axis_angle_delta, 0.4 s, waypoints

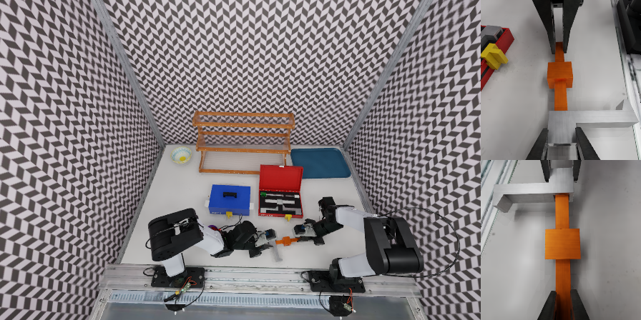R 155 -189 28, -12 64 -76, 98 19 0, 14. L 129 -56 41, 15 -82 -56, -99 -17 -3, 26. Camera -139 46 908, 64 3 -77, 3 -100 -1

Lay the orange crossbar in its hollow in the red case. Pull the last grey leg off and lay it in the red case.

right position: 0.4 -1.6 -0.6; rotation: -0.99 -0.11 -0.04 5.0; gripper: 0.0
left position: 5.8 2.1 3.2; rotation: 0.27 0.20 0.94 32.1; gripper: 1.4
